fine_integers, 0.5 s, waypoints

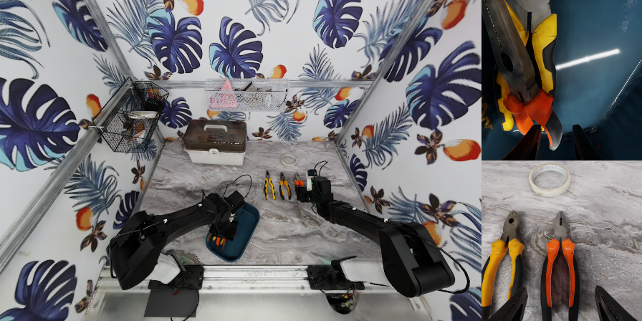R 356 -256 61, 73 1 -69, 1 -100 0, 68. L 141 118 44, -15 -8 -99, -24 -96 12, 31. Camera -53 60 802, 62 0 -78, 0 -100 0
35572,-25638,6123,-28845,-165,-12404,6765,14124,11779,4435,30109,-3771,-2100,3084

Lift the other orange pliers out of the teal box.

35338,-25686,6112,-28973,-185,-12179,6798,14016,11889,3736,30247,-3643,-2371,3144
